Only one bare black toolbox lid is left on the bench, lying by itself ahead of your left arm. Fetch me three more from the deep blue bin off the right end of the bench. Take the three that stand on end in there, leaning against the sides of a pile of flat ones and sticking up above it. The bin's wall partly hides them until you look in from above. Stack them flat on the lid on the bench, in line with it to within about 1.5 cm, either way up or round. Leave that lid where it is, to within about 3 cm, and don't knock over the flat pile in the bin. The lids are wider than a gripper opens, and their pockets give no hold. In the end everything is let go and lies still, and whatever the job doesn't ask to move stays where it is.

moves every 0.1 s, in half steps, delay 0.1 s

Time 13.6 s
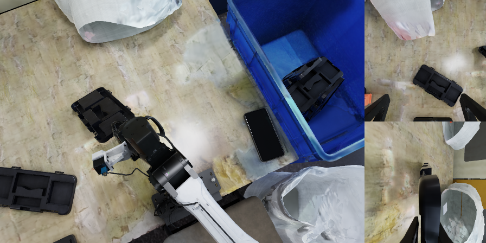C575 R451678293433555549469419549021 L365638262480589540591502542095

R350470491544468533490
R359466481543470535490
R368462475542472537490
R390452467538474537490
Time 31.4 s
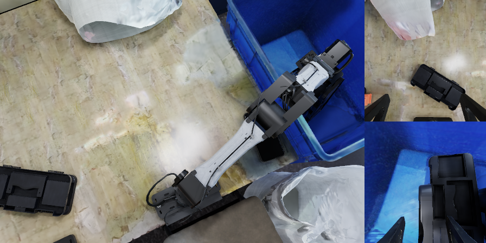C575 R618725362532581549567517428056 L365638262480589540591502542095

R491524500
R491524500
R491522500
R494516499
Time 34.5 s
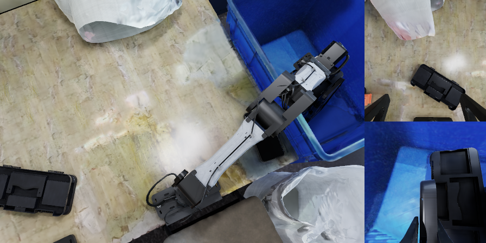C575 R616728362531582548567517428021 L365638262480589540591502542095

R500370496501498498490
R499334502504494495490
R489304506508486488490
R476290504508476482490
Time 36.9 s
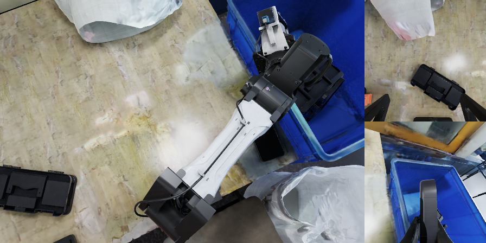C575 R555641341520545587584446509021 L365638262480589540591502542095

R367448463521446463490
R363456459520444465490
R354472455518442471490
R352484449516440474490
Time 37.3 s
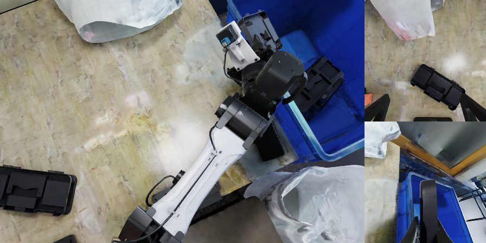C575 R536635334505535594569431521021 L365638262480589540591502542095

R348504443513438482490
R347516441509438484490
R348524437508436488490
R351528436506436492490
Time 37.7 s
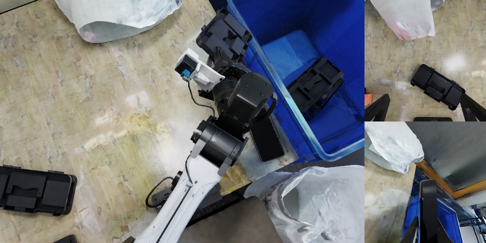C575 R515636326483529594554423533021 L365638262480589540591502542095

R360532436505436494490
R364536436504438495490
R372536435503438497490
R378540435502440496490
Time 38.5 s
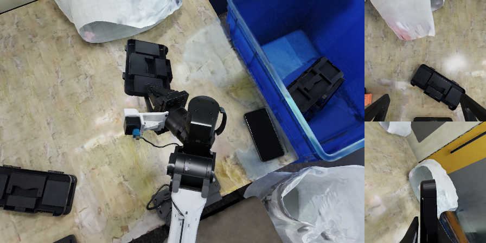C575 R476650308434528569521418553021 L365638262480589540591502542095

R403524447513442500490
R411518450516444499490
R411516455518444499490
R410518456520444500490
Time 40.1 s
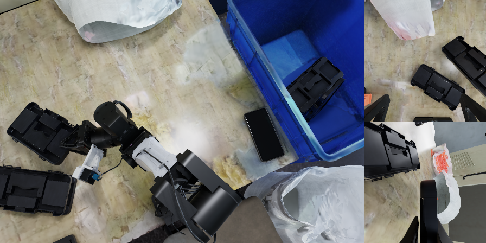C575 R420679279405527486470407520021 L365638262480589540591502542095

R473462483519484515490
R482470492512490512490
R487474499509492509490
R489476499506494507490
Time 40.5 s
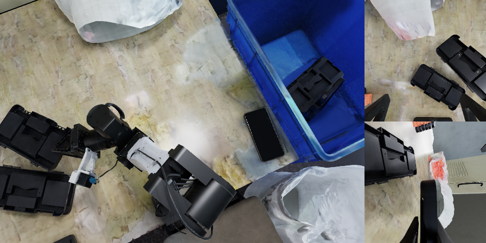C575 R417677276405524482474404512021 L365638262480589540591502542095

R489478499506494507490
R490478498504494506490
R491482496504494506490
R495488496501494503490
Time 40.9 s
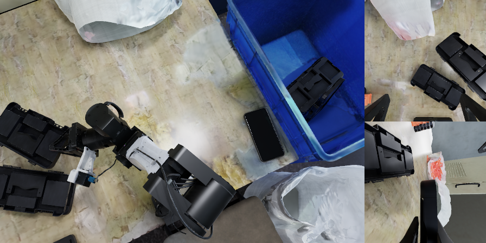C575 R416675277404523482475404510021 L365638262480589540591502542095

R498496495
hold
R501504498
R501504498
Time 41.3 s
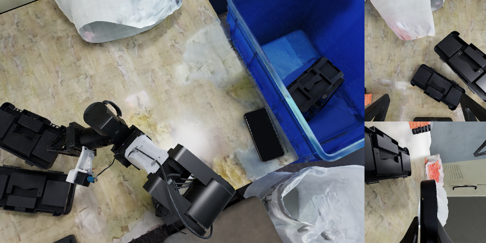C575 R416673277404521480477403508021 L365638262480589540591502542095

R502504501
hold
hold
hold
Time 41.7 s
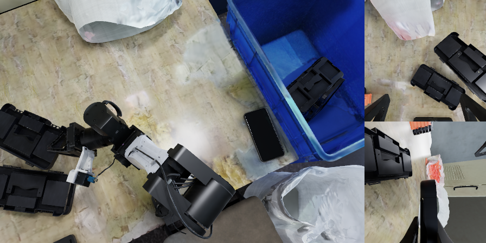C575 R416674276405522480476403509021 L365638262480589540591502542095

hold
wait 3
R497496479502494501490
R491494456502486501490
R488490431502478501490
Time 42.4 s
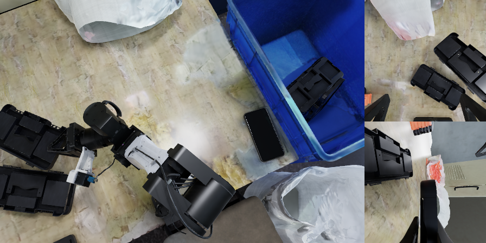C575 R416674275405522478475403509021 L365638262480589540591502542095

R487488419501474503490
R487490413501472503490
R488496411501470503490
R489510418501474503490
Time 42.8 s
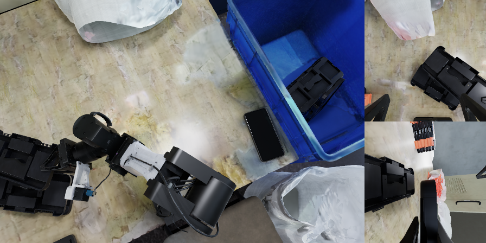C575 R413674262409523465474404505021 L365638262480589540591502542095

R489524429501478503490
R491538447501486503490
R493546462501492503490
R498544475
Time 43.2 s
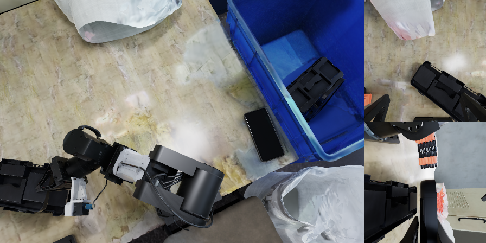C575 R411678251415523453473404502021 L365638262480589540591502542095

R500540485
R501528494502506505490
R501520498500506504490
R500510500501506503490
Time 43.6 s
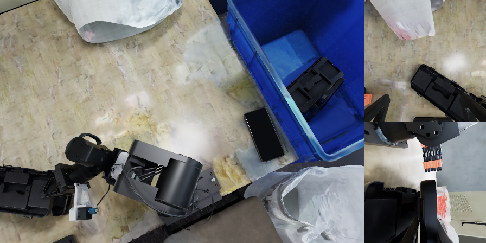C575 R411684248416523451474404500021 L365638262480589540591502542095

R503506499
R504506500
R504508500
R506508501
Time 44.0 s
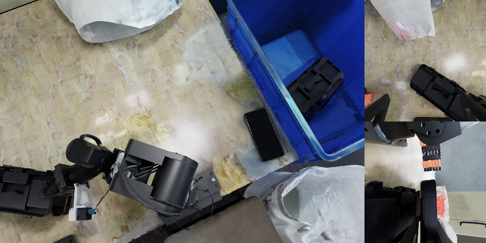C575 R410684248415522451475403500021 L365638262480589540591502542095

R506508501
R505508498
R503504499
hold
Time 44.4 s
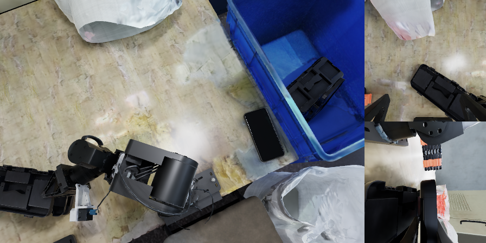C575 R411685248415522453475403500021 L365638262480589540591502542095

hold
hold
hold
R500504500500500500540
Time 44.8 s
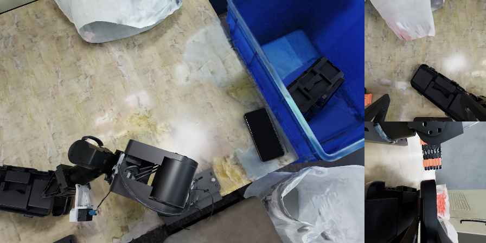C575 R411685248414522453475403501021 L365638262480589540591502542095

R500506500500500500540
R497506501499500488540
R496510500496500476511
R491508500496500465506
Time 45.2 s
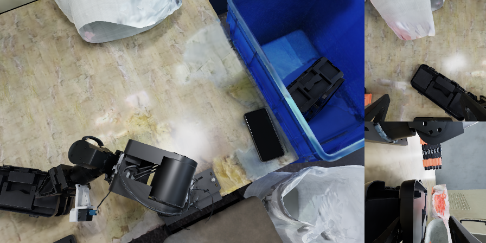C575 R411686248415523453473404501066 L365638262480589540591502542095

R488502501497500463500
R496510500497500459500
R510524498496498452500
R528528495496498461500
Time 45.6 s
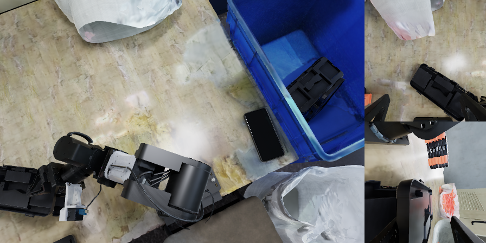C575 R408684248418534453460408503069 L365638262480589540591502542095

R544524491496498474500
R556520488499498484500
R562518489499498488500
R564500501499506493500
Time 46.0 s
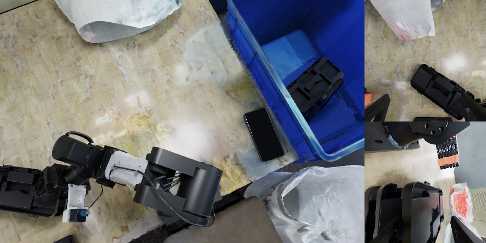C575 R413686247423542452450413504069 L365638262480589540591502542095

R563482516500514496500
R554458527500520496500
R544450529499524493500
R531476519495518487500
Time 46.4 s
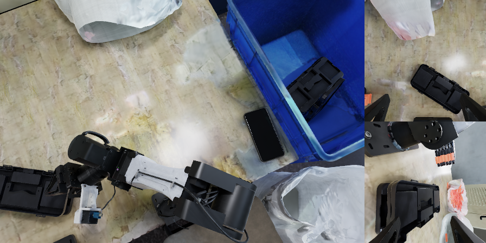C575 R421680249418540459454412505069 L365638262480589540591502542095

R519498511493510486500
R509512509493506486500
R505508509494504489500
R504502506495504491500
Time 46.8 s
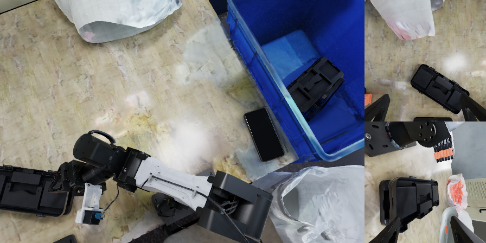C575 R424678250418542462452413509069 L365638262480589540591502542095

R502500505496502494500
R500498504
R498498504
R500498500
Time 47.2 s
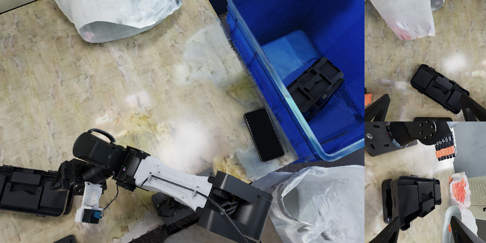C575 R424679251418544463449414511069 L365638262480589540591502542095

hold
hold
hold
hold
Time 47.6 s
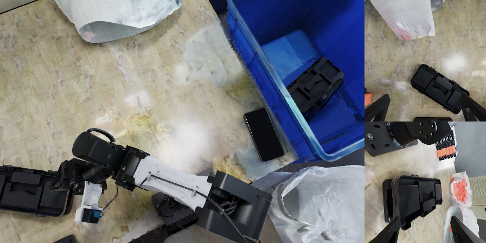C575 R424679251419545463448415511069 L365638262480589540591502542095

R510494516496508500500
R522492534492516498500
R535490553488526497500
R547494557483530494500
R557502559477536492500
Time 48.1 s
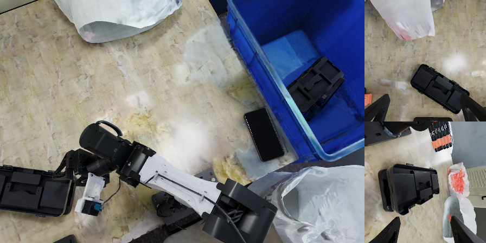C575 R426676259414543472451415519069 L365638262480589540591502542095

R563510560474538490500
R566518557471540491500
R568522553469540490500
R566522548468540492500
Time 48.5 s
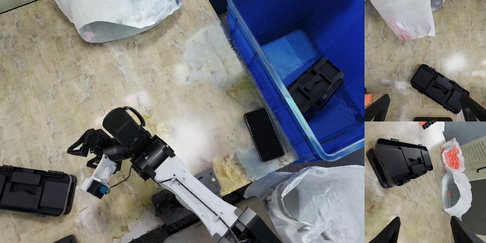C575 R435673273409541491458417537069 L365638262480589540591502542095

R565520545468540492500
R564518543469538495500
R564516543469540497500
R564510543470540499500
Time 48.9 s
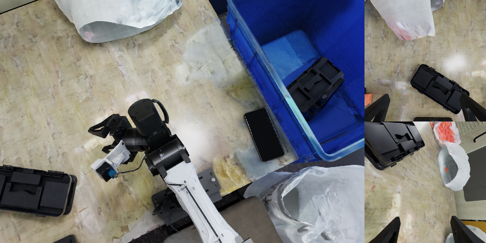C575 R446673285410543511470422555069 L365638262480589540591502542095

R561504544471540500500
R561498544475540502500
R561494544477540503500
R563494540479540503500
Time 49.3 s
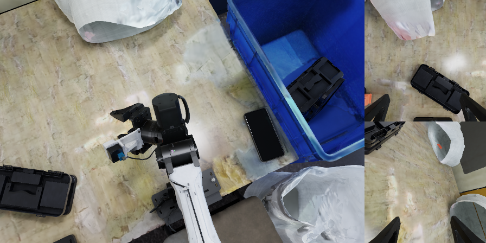C575 R457673295416545529486430570069 L365638262480589540591502542095

R565494541478540505500
R568496540478540505500
R568496540475542506500
R570496539475542506500
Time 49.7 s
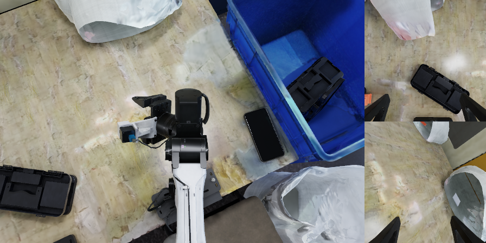C575 R469671304425547546506436576069 L365638262480589540591502542095

R573496538477542507500
R579498539478544505500
R581500539478544505500
R585500539476544504500
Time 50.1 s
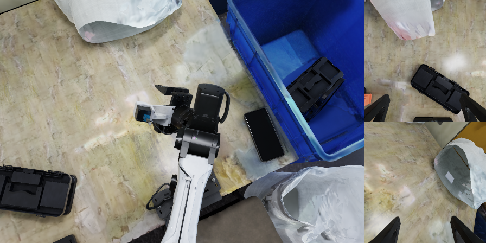C575 R482669312437550559528444578069 L365638262480589540591502542095

R592500540476546504500
R597500538478548505500
R600502537478548505500
R602502536478548505500
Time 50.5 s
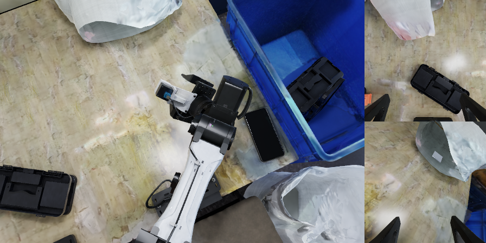C575 R498668320451555568549453574069 L365638262480589540591502542095

R605500535478548505500
R609498535480548506500
R611500531479550508500
R614504530479550508500
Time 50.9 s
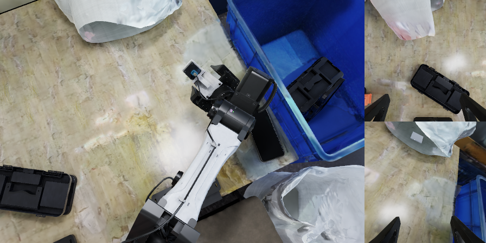C575 R515666327467561572568462563069 L365638262480589540591502542095

R616504531479550508500
R620504531481552509500
R623504530481552509500
R625506529481554507500
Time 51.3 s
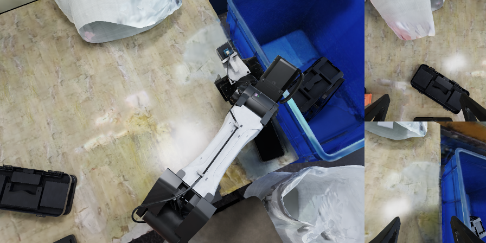C575 R534666332483567573584471546069 L365638262480589540591502542095

R628506528484554506500
R629510526484554506500
R632512525486554507500
R633514526487556505500
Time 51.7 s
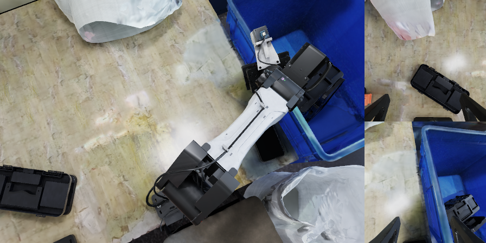C575 R554666337499572569594478525069 L365638262480589540591502542095

R632518525487556505500
R632522523487556505500
R633524521489558504500
R633530517489558504500
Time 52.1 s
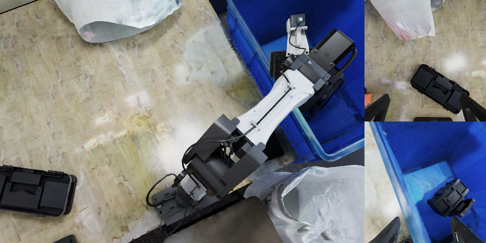C575 R575668342514576563598482500069 L365638262480589540591502542095

R632536514489558504500
R632542514490560502500
R629548511491560500500
R625556507493560501500
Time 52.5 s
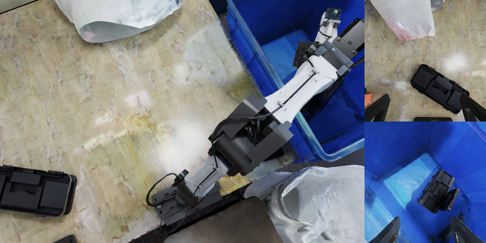C575 R595672346529579554595483474069 L365638262480589540591502542095

R627560506494560499500
R629566502497560497500
R626574498498560495500
R613586494498556495500
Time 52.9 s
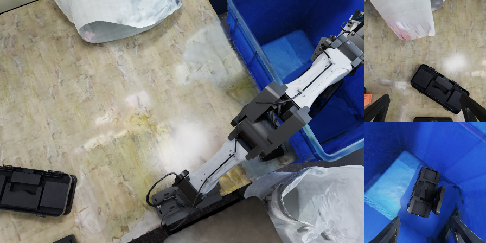C575 R614681348542580543585483449069 L365638262480589540591502542095

R604590493499552493500
R582590489500540491500
R565586488500532491500
R545568488500520491500
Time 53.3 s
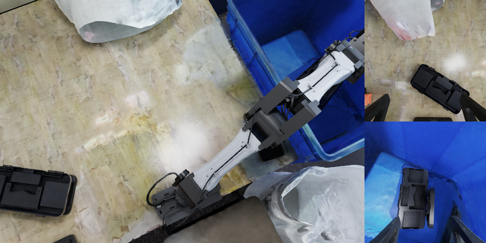C575 R627695347550581531571482432069 L365638262480589540591502542095

R531558490500512491500
R520542494500506491500
R513534495498504495500
R509528495497504497500
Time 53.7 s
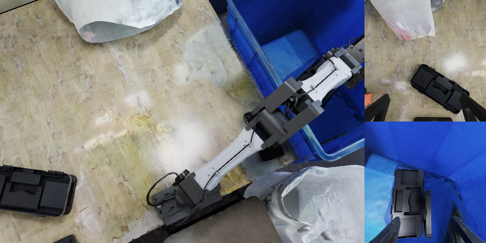C575 R631701346553579530567482428069 L365638262480589540591502542095

R509526495497504497500
R507526494497504497500
R505528494496504498500
R503528493
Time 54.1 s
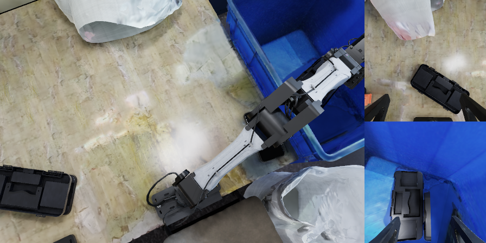C575 R632701347555578530567481428069 L365638262480589540591502542095

R501524494
R500514496
hold
R500494500
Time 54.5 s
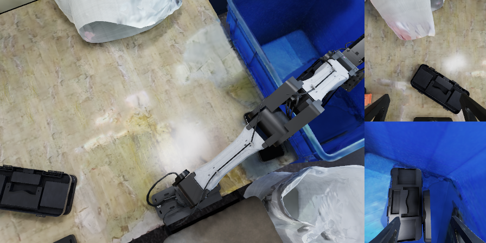C575 R632705346555579528566480427069 L365638262480589540591502542095

R500496500
R500496500
R500496500
R499496502
R499496502
R499496502
hold
R500496500
R502514496
R505532494
R510556487500498500500
R514574484
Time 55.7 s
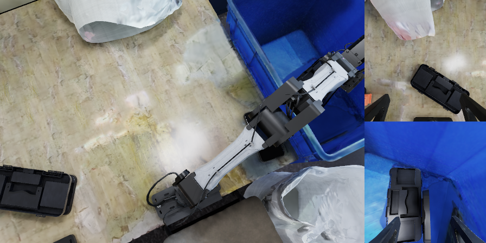C575 R632706345555579528565480427069 L365638262480589540591502542095

R513584486500494500500
R511582490500494500500
R507564499501492498500
R508546506502492496495
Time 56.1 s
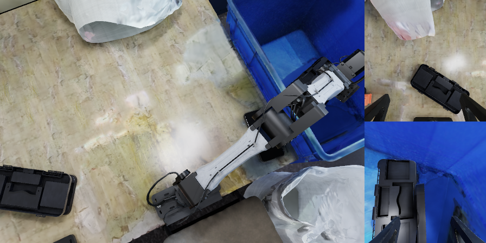C575 R634718341555580526564480426069 L365638262480589540591502542095

R506534507502492496495
R506532507502494496500
R503532503501494498500
R499530502
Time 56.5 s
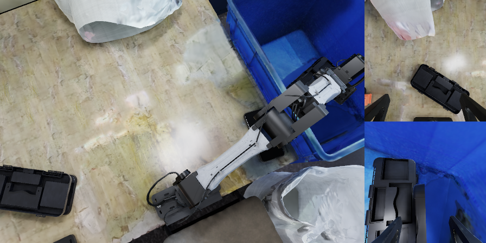C575 R636722341556578527564479426065 L365638262480589540591502542095

R497532501499494502491
R497532501499494502491
R499534502499494502495
R497530501499494502500
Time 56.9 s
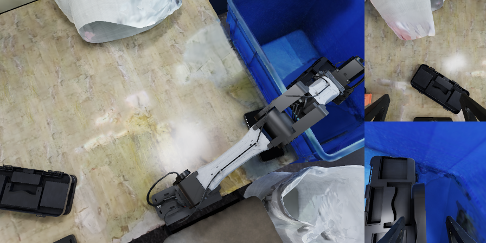C575 R636725341556578527564479426056 L365638262480589540591502542095

R497522503
R497514505
R497512505500494500500
R497512505
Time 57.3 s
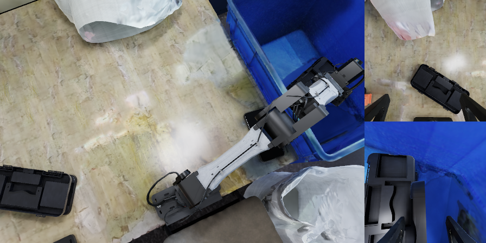C575 R636726340556579527565479427056 L365638262480589540591502542095

R497512503
R497510503
R497504501
hold
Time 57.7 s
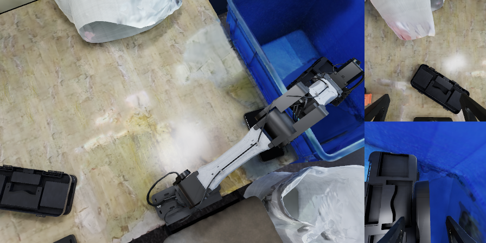C575 R636728341555579528566479428056 L365638262480589540591502542095

hold
hold
R499502497500500500460
R500500500500500500460
